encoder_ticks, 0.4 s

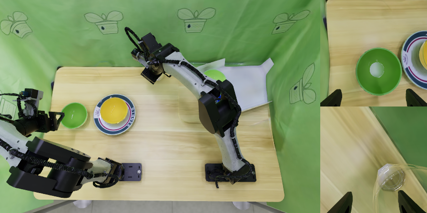R joints 37 132 114 -53 -2 -18, 418 93 80, 24 23 -94, 81 -58 6, 58. L joints 67 91 71 -65 36 70, 207 461 156, 57 -17 -81, -12 -98 13, 80. Camera 21 44 830, 31 1 -95, 1 -100 -1
2470,3552,3345,1448,2022,1846,58,2807,3088,2856,1309,2458,2841,80

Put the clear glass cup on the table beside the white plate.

2469,3551,3346,1448,2022,1846,0,2807,3088,2856,1309,2458,2841,80
